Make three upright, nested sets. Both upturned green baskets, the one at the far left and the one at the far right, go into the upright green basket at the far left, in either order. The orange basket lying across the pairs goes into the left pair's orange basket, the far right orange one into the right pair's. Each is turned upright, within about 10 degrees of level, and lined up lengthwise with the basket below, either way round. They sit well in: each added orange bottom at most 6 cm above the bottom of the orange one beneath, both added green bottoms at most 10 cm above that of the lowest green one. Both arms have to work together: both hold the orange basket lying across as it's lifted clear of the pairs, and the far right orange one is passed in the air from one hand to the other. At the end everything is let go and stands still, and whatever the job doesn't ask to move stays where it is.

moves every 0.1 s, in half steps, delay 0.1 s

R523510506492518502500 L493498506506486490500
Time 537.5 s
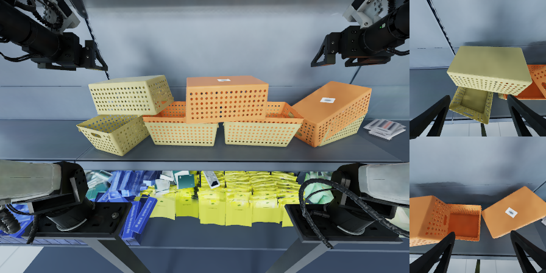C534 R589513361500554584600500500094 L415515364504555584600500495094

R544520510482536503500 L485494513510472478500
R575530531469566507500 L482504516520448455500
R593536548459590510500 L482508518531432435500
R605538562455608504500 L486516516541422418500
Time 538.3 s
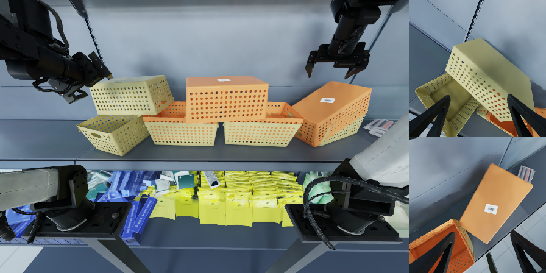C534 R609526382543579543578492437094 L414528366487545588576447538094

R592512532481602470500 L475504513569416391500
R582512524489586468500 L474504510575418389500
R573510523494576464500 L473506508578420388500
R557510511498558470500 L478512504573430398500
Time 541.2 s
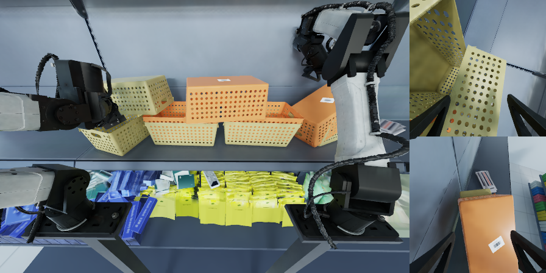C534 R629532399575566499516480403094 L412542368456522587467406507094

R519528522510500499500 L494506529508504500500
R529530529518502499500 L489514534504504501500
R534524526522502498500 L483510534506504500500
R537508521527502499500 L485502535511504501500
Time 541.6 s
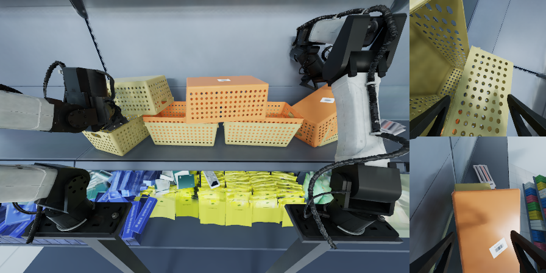C534 R630542398574567492516471406094 L411547371456523587466406508094

R531486514530500498500 L488492537513506501500
R524470512532500497500 L490490536513506501500
R521466507530498498500 L487498535508506500500
R520468505530498498500 L484504532506504500500
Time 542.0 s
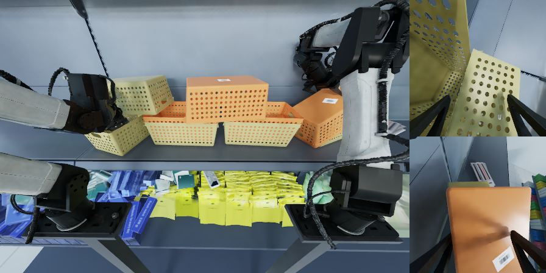C534 R633546395574567491515471406094 L408549376455521587466406505094

R521472494529498498500 L488500524
R523472487529498498500 L494492516505504503500
R526472474527498499500 L499474511504504513500
R527472465527498499500 L498468509500504523500
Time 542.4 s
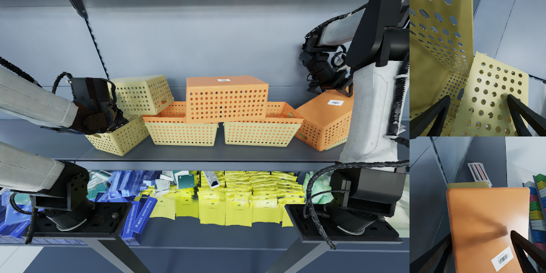C534 R635545389574567493515472405094 L407551378455521587466406505094

R529472456527498499500 L503438512505504534500
R530472452526498497500 L506406513514504542500
R531474448524496497500 L509402508521498538495
R530476444524496497500 L507404502526494532495
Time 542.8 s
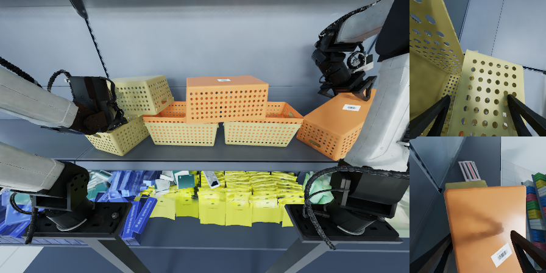C534 R637544375574567492515472405094 L407548379455516588479403507094

R526478461522498498500 L506412500529490521486
R522480481522498498500 L504418499532486512488
R516482512522496496500 L505434503528488504478
R512486526522496496500 L505446505523490502483
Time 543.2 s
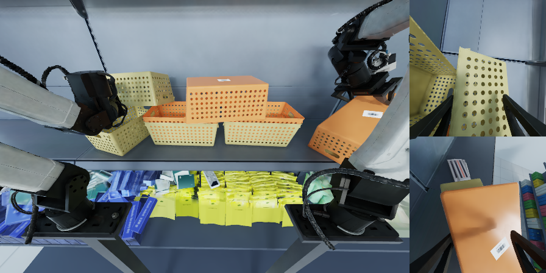C534 R640543363573567491514472405094 L410539379452501588488401495072

R512486528522496498500 L502456506517492501476
R510486528522498498500 L500460506513494501484
R510486528524498497500 L498464507511496501488
R510484528524498497500 L498466509509498502500
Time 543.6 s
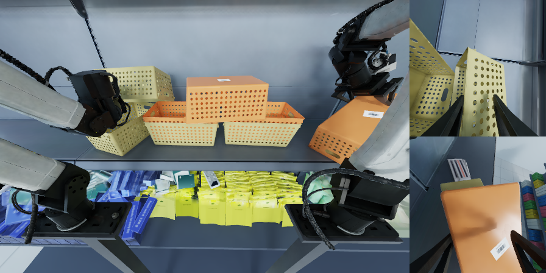C534 R640543363573568491515471405094 L410537379450498586488401491047

R510484526522498496500 L500466508509498502500
R510484526520498496500 L500468508509498502500
R507488523515498496500 L500470508509498502500
R505494517512500497500 L500482506
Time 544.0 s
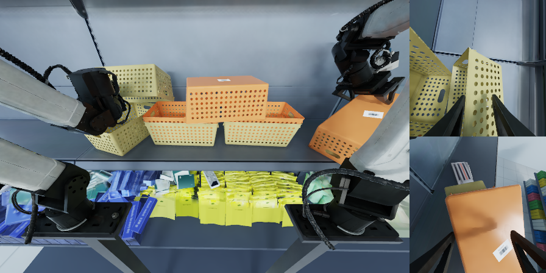C534 R641542366574568497516478404094 L410534379449495586489401488045

R503498510506500498500 L501492504
R501498504
hold
hold
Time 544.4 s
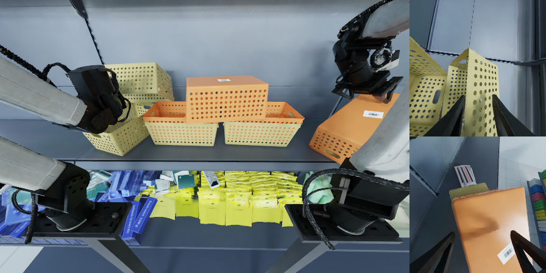C534 R641542367574567499516481403094 L410533380448494585490401487045

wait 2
R507498490500500500500 L500486506506500500500
R516498483502498499500 L499470511515500502500
R526498466 L498466521520498503500
R531496454 L493468525520498505500
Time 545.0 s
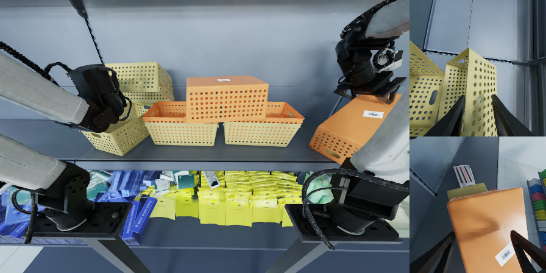C534 R643542364574567499515482403094 L411531382448490585490402483045

R533496449 L488468530521494502488
R535500446 L483464530523490500488
R523504450492498500500 L482464526523488500486
R512508455488500503500 L485470519520486498492
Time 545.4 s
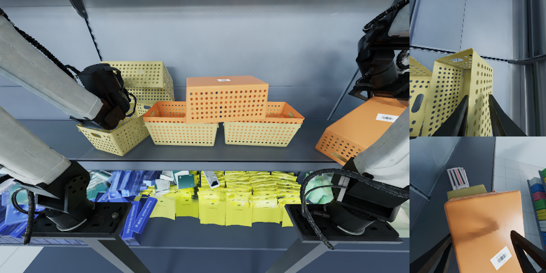C534 R648541355574567499514483402094 L411528387447483583491403475032

R489492470487498506500 L490476515515482500482
R472476475485500506500 L496478516513480501486
R454442486488492501500 L502472522506484500486
R446406494492484494500 L512472526501490502493
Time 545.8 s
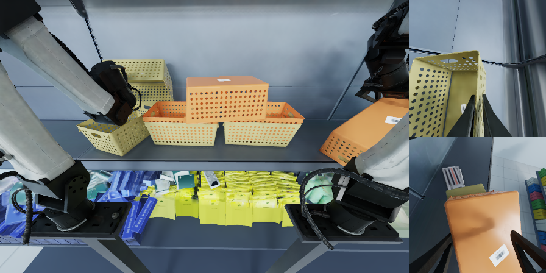C534 R648540351573568497515480403094 L410524391439477576494406467010

R414402506491456482500 L508466514495494504493
R390412508486434473500 L506470507488496503500
R366454503475412463500 L504450491492500502500
R360488505469402457500 L499420475500502500500
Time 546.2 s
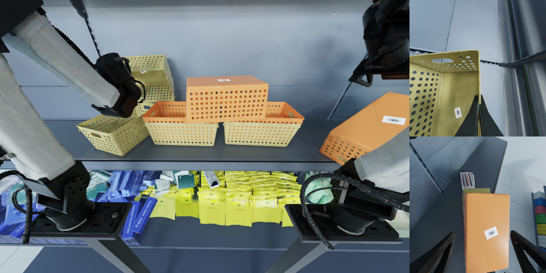C534 R632526353576562517537479410094 L411519393436477573496406467002

R363508510471398448500 L498424471506502498500
R366504519480396443500 L500442479508504498499
R367500523489396439500 L505478495
R367496523496398437500 L505498503496504501499
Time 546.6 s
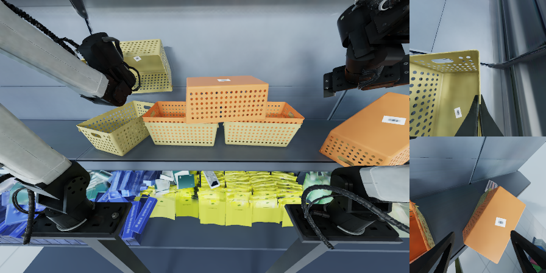C534 R604530352565549558576454453094 L410508389435475572495407463002

R363494522504400432500 L504496501
R360494521510402433500 L504494501
R352492515520404430500 L504492501
R347488510526404430500 L504490501
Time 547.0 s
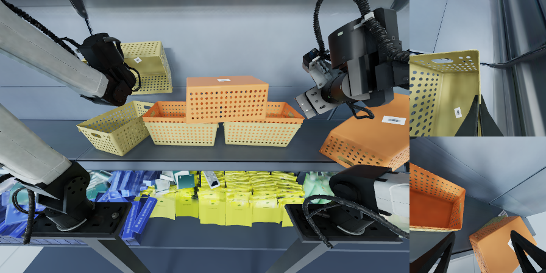C534 R583534352538534586574434494094 L410509390435476572496407464002

R338484502534406430500 L504490501
R332480496539408433500 L504488499504506501499
R321478485547406432500 L504486499506506500499
R312474475552404435500 L504490499504504499499
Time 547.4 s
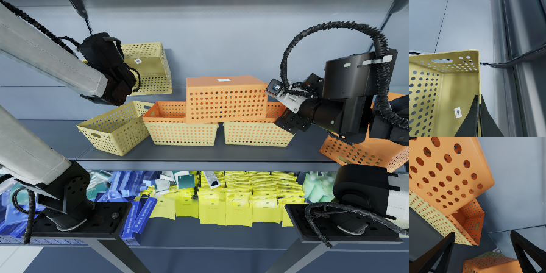C534 R559539351499518598542411517094 L410509390435476572496406466002

R309474465558406434500 L504494501
R307478459561408431500
R323492461558416434500
R340498463556422440500
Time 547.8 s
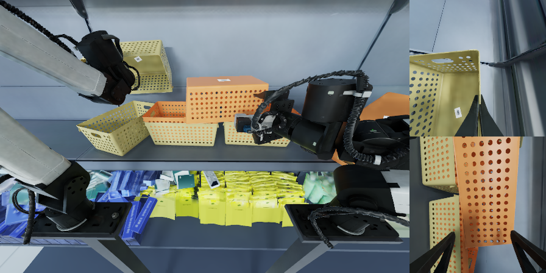C534 R533544348459511590495401510094 L411507389436475573496407464002

R382494471542442459500
R414490477532456474500
R445470482524472495500
R459466487518480503500
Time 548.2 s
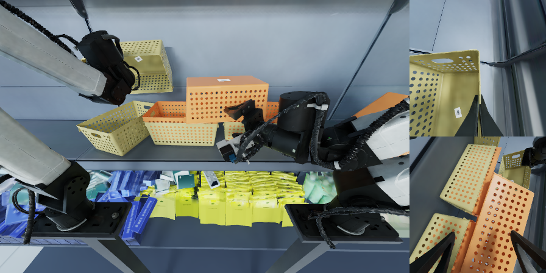C534 R518552345441516579465407493094 L411507390436475573495407464002

R468466490513486509500
R472470489509488508500
R474476491507488509500
R476478490504490507500
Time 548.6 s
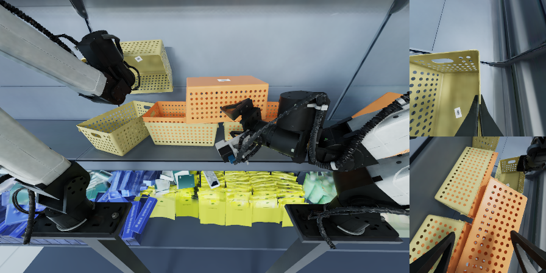C534 R516550345438513577465407487094 L411507390436475573495407464002

R479480493504492507500
R486482496502494506500
R490484501502498506500
R494486502
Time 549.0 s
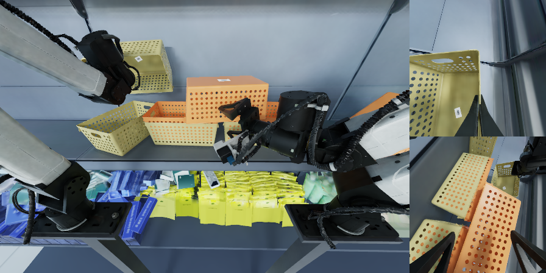C534 R514549344435511575467407485094 L411507390436475573495407464002

R499492502
hold
hold
hold
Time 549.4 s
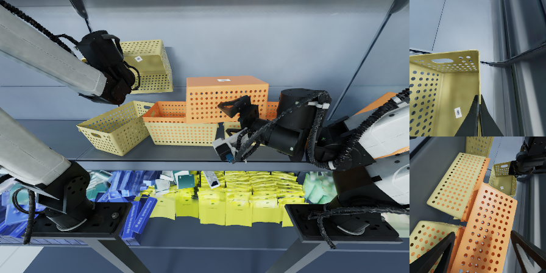C534 R513547344434509575469406484094 L411507390436475573495407464002

R493492506503500503500 L507492502489502513499
R487484512504498507500 L514484506476502526499
R479484521507498509500 L532440501463506554499
R474484526507498509500 L547398497455510577499
R474486532509500508500 L556370486458510593499
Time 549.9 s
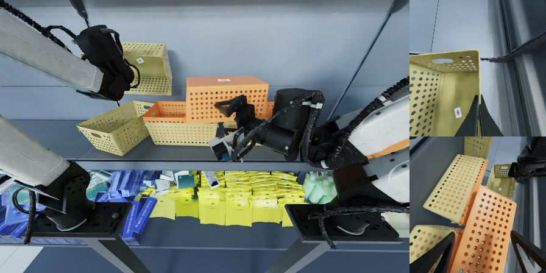C534 R510547345433508574470406483094 L413503390441475577506404474002

R474484534509500508500 L560368485461510603499
R473486537508500506500 L565418494455510613499
R474492539508500506500 L568466506450508622499
R482496532507502502500 L573520515444506630499
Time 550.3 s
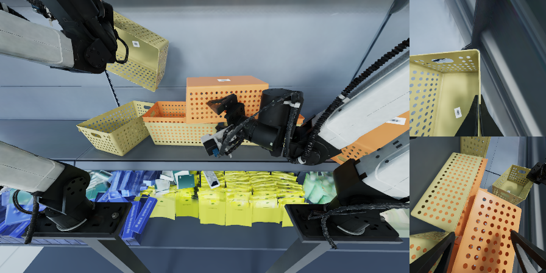C534 R504547351432505574472406481094 L422479385462463585552415486002

R492502523 L574546518443506635499
R501502510499500502500 L569576518437508636499
R504506507492500502500 L563602517432510634499
R512486511485500513500 L551622512422514626499
